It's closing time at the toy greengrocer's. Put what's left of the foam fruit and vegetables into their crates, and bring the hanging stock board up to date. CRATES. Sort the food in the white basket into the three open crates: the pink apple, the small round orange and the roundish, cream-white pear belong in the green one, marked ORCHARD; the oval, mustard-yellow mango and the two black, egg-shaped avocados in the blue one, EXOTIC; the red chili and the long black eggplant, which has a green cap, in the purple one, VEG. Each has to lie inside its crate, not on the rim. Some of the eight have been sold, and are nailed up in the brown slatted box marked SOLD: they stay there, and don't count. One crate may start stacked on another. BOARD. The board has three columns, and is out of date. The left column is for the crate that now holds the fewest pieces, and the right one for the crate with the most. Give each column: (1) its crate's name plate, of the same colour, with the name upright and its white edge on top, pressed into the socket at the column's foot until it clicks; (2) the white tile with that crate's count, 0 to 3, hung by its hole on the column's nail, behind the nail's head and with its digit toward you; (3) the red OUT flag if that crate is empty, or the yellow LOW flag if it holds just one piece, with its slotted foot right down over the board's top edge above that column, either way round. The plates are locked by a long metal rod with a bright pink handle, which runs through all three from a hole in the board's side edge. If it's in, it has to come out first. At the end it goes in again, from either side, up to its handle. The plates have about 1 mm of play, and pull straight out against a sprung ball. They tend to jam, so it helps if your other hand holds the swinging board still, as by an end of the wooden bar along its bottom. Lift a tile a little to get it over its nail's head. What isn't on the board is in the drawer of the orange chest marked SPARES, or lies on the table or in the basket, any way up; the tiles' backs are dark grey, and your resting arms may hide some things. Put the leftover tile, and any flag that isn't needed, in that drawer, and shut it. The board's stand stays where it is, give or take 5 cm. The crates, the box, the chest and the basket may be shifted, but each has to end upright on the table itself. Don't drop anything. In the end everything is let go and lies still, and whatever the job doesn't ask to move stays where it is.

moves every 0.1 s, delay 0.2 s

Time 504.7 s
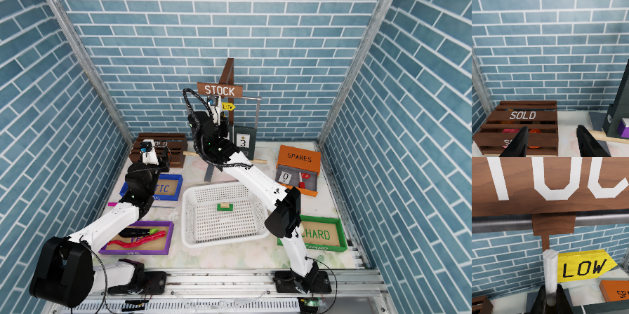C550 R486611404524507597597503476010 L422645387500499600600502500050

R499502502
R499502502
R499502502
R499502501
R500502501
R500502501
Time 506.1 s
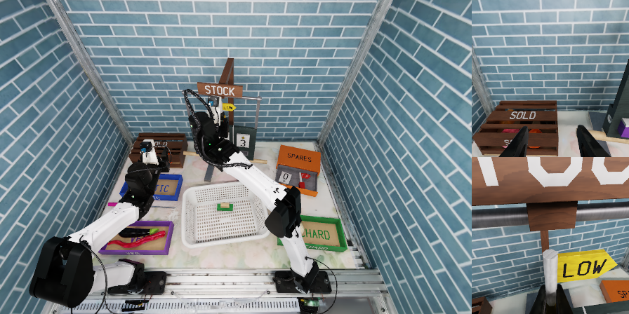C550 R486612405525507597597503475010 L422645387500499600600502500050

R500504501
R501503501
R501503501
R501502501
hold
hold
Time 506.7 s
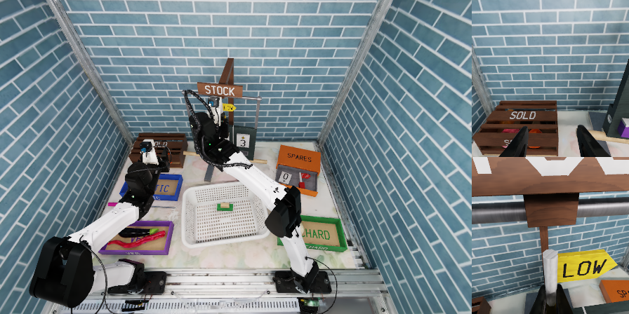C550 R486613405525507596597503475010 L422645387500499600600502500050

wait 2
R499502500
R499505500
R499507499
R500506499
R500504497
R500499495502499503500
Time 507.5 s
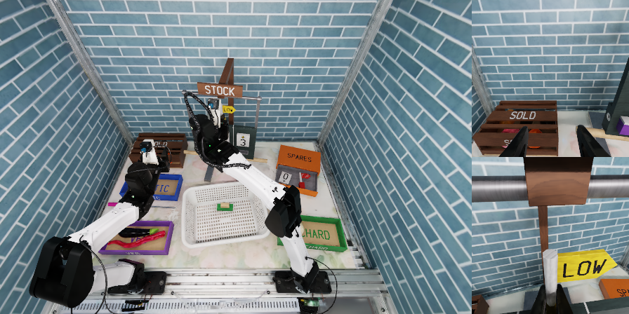C550 R486617406526508596597501474010 L422645387500499600600502500050

R501492495503499503500
R501492495502499503500
R500492495
R500492495
R500492495
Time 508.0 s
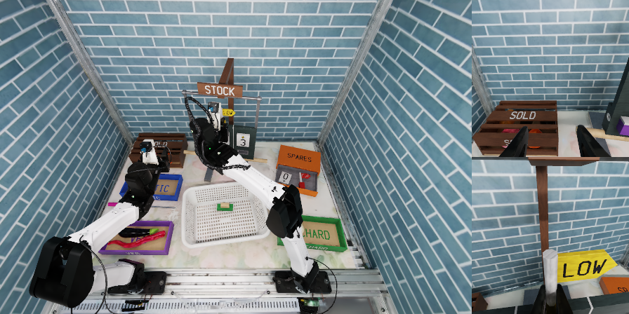C550 R486619406525508596597501474010 L422645387500499600600502500050

R501492496
R501492496
R501492497
R501495498
R500498499
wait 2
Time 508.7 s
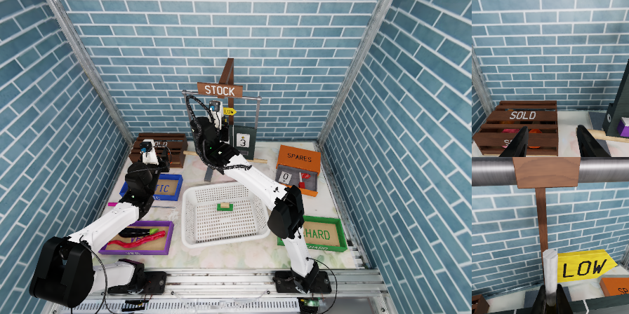C550 R487617405525507596597503474010 L422645387500499600600502500050

hold
R500503501
R501506502499501499500
R501507502
R502508502
R501511502
R501510502
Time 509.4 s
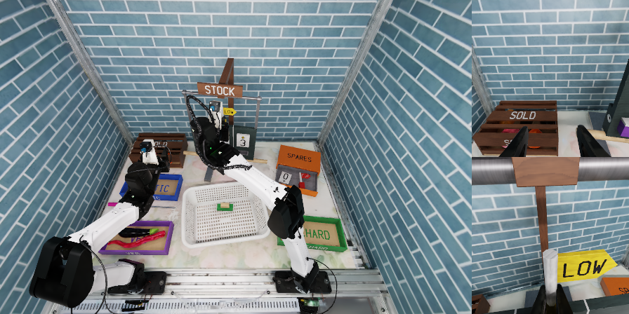C550 R487618405525508597597503475010 L422645387500499600600502500050

R502504501
R501504502
R501504501
R501504501
R501504501
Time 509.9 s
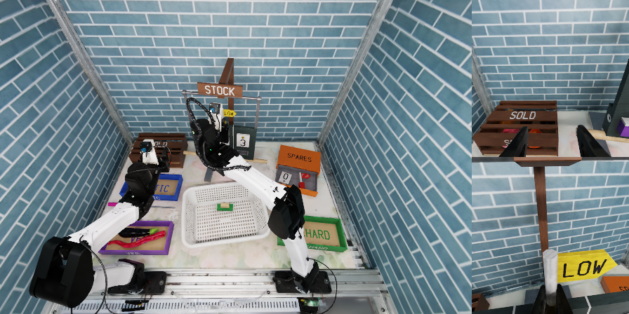C550 R487619405525508596597503475010 L422645387500499600600502500050

R501504501
R500504501
R500504501
R500504501
R500504501
R500503501
R500503501
R500503501
R500503501499500499540 L500500500500500500525
R500503501499500499540 L500500500500500500525
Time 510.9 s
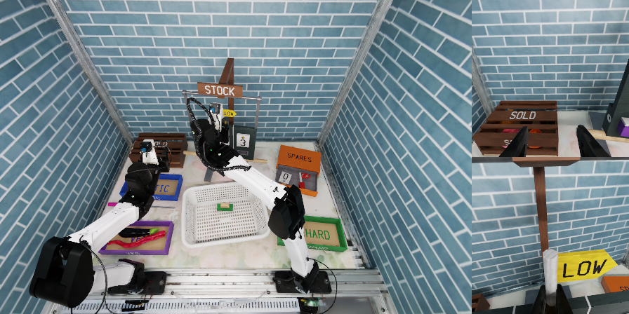C550 R487619405525508596597504475010 L422645387500499600600502500050

R500503501499500499540 L500500500500500500514
R500502501499500499532
R500501501500500500524
R500501501500500500508
hold
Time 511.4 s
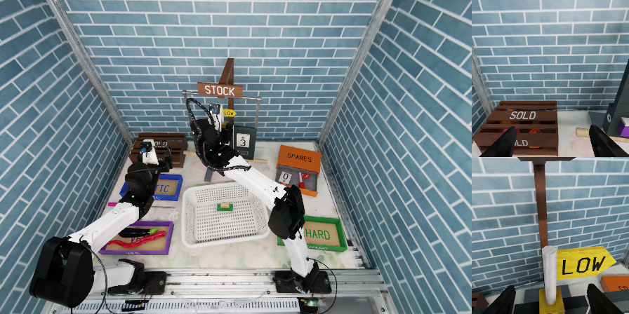C550 R487620405525508596597502475076 L422645387500499600600502500074

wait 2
R498499497
R496498494
R495497492
R496495491501500501500
R495494485
R493494478
R492492468
R493485461502500502500
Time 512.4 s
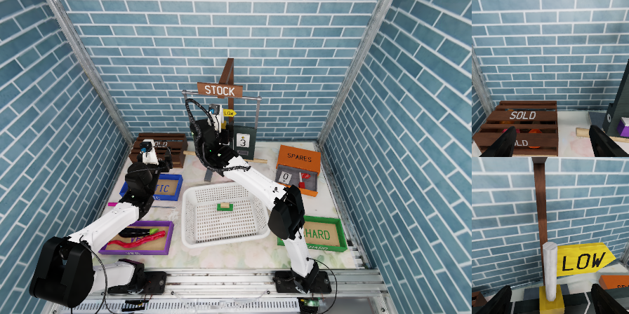C550 R486621404526509596597501474080 L422645387500499600600502500074

R503483466500499499500
R513485474497499495500
R521492482494498491500
R521498485492497487500
R524505487489495483500 L509500499
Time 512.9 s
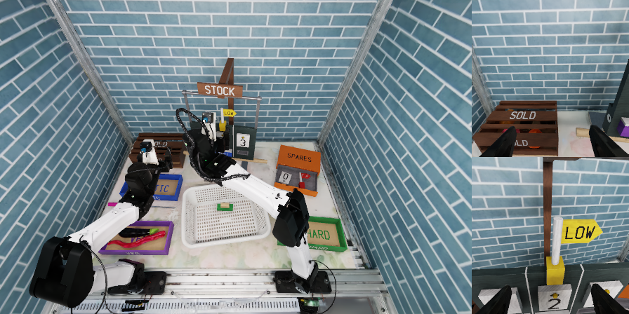C550 R483621394523510597597497477080 L422645387500499600600502500074

R526508489486493480500 L519499498
R525509491486492480500 L532499497501501499500
R523507492487491482500 L539499497501502499500
R519509492487491483500 L540499499501501499500
R512506493491492488500 L524497501
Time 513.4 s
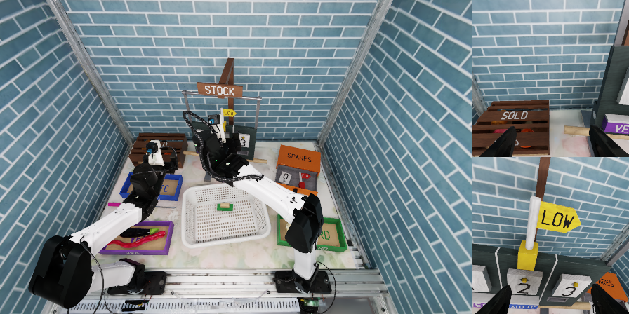C550 R492624391521519596596476484080 L430645386504499600600502496074

R512506493491492489500 L524495501501499499500
R514507493490492489500 L527495500501500499500
R518507493489492488500 L537496499501501499500
R515503494492494491500 L529498499
R514504493491493490500 L527500502501500500500
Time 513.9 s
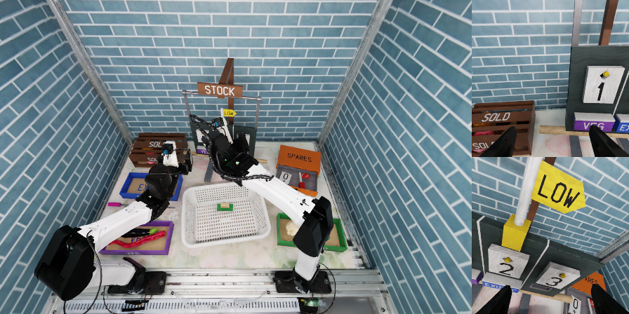C550 R498629390517529594591460495080 L445645385509499600600502491074

R514506492490492490500 L529499505501501500500
R518509492489491489500 L538498507501502499500
R516506492491493491500 L533499504
R520509491488491489500 L518498514
R523513490485489487500 L504498524
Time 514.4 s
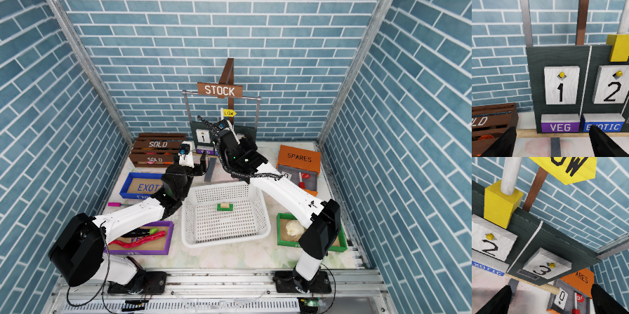C550 R504633389516538591586449507080 L460645385516499599599502484074

R531519488481486486500 L501498533
R534522487479485485500 L499500535
R534524486478484486500 L501501529
R532526485477483487500 L503500522
R520520487483486491500 L503501513
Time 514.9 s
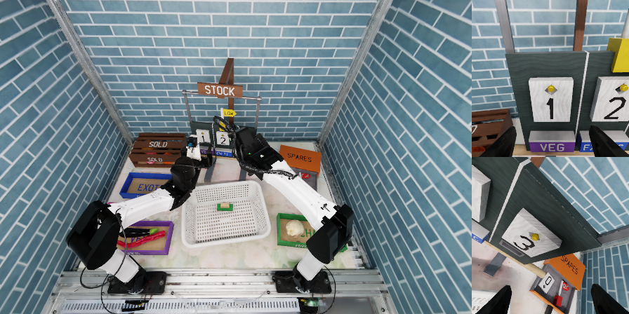C550 R516640388514553583576441526080 L463645394514498599599501486074

R520520486482486493500 L502501512
R522521485481485494500 L501503513
R519516487484487496500 L501503513
R524517487483488497500 L501504513
R523519486482487498500 L501504514
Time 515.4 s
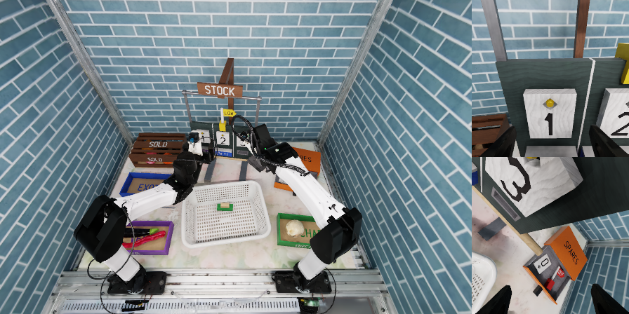C550 R528649386511571570566442548080 L464644399514497599599501486074

R520517487483488499500 L501504513
R523520490482490500500 L500505510
R522523492481491501500 L500506506
R520522495482492502500 L500506505
R520527501481493502500 L500505505
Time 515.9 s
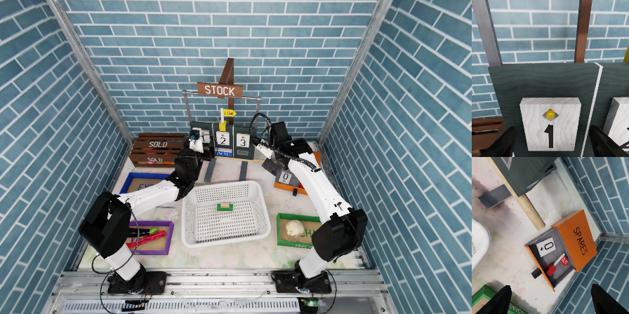C550 R541656383508583555561452564080 L465644402514497599599501486074

R518530504479492503500 L500506505
R516529506480493503500 L500505504
R515532508480492503500 L499504503
R513533509481492503500 L499503501
R512534512481491504500
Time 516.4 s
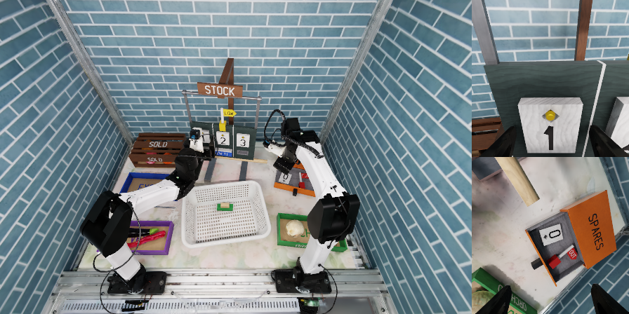C550 R552667386506593536560468573080 L465645403514497599599501486074

R507525506485492503500
R505524504486492503500
R504523504488491502500
R506526510488491502500
R509533511486491502500
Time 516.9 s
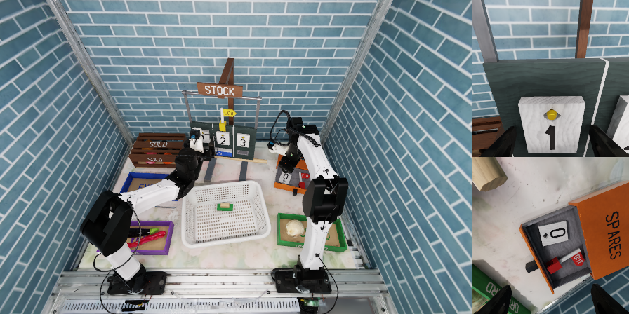C550 R558678393503598520557482580080 L465645403514498599599501486074

R507538508486491502500
R504537503486491501500
R501533498487491501500
R499527498489492501500
R499523497490493501500
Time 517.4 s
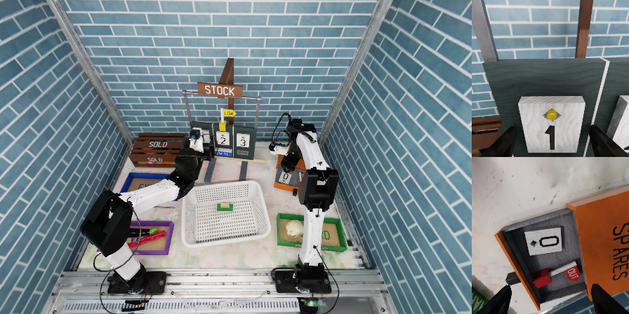C550 R563691401502599511551490585080 L465645403514498599599501486074

R499518495491494502500
R499516492493495502500
R498515490493496502500
R497515489494497502500
R497514491495497502500
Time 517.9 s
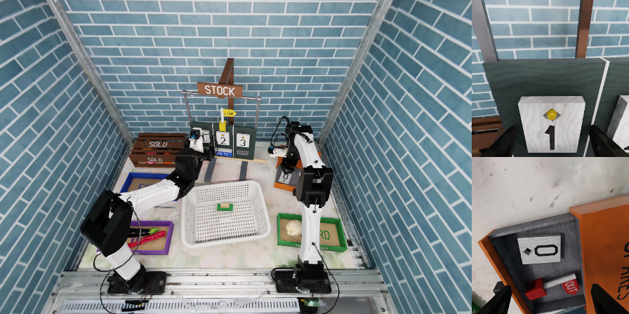C550 R563698403502600506547494588080 L465645403514498599599501486074

R497515491495498502500
R497511493496498502500
R497508494497498502500
R497506493497498502500
R496505492496498502500
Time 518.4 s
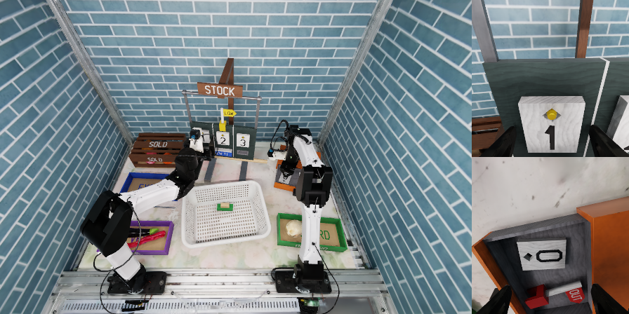C550 R564702402502600504546495589080 L465645403514498599599501486074

R496502492496498502500
R497500492496498502500
R497500492496498502500
R497500492496498502500
R497500492496498502500
R497500493497499501500
